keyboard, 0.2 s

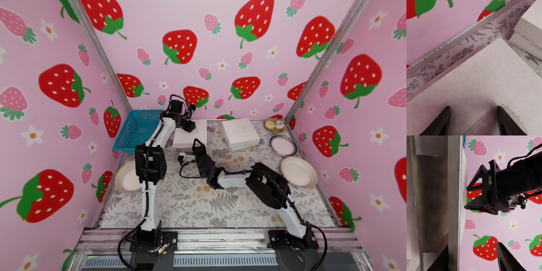R -38 641 472, -25 0 97, -6 -100 -2, 52. L -81 652 623, 39 75 53, 79 1 -61, 56. Camera 798, 0 77 64, 100 0 0

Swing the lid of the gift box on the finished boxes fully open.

R> d3 r2 w3 L> d1
